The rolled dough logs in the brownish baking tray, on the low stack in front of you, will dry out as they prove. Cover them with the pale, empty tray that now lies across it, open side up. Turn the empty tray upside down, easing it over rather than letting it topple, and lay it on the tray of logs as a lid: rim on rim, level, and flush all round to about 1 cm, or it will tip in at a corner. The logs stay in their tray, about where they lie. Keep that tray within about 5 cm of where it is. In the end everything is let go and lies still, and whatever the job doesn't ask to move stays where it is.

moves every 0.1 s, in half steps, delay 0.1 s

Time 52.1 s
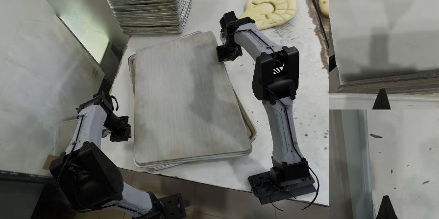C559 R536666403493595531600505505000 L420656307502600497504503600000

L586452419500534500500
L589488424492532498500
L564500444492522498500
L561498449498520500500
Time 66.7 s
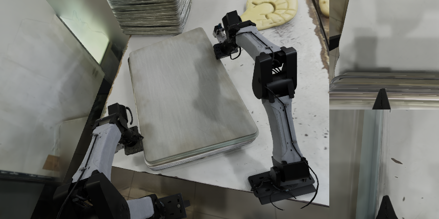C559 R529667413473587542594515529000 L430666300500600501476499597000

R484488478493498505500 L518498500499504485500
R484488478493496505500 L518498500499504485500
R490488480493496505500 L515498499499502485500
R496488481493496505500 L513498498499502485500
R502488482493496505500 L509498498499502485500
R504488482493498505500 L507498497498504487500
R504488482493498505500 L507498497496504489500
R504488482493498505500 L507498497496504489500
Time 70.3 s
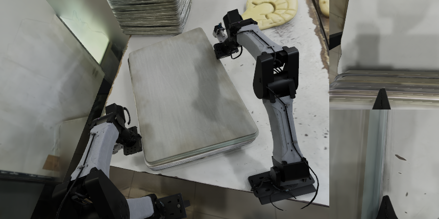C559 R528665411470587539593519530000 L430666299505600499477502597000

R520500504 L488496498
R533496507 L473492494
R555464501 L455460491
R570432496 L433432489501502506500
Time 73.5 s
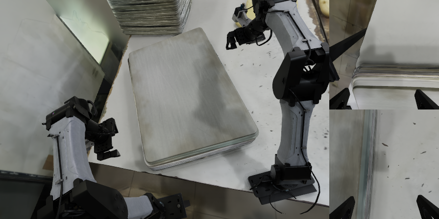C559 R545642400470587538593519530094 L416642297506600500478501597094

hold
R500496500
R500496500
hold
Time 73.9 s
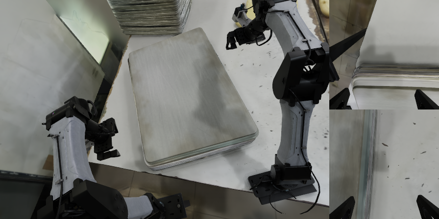C559 R545642400470587538593519530094 L416642297506600500478501597094

done
